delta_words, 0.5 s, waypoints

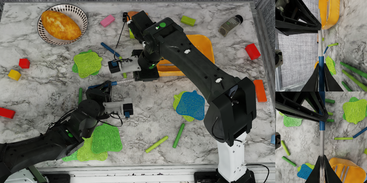R 10 715 326, -30 95 -9, -22 3 97, 9. L -85 724 301, 32 32 89, 3 94 -35, 12. Camera 850, 2 93 36, 100 -2 0

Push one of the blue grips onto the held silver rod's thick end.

R left 75 up 23 near 43 tipnear 2 ccw 5 tipleft 8 close 9 L right 53 up 26 near 20 tipaway 1 cw 12 tipright 5 close 6
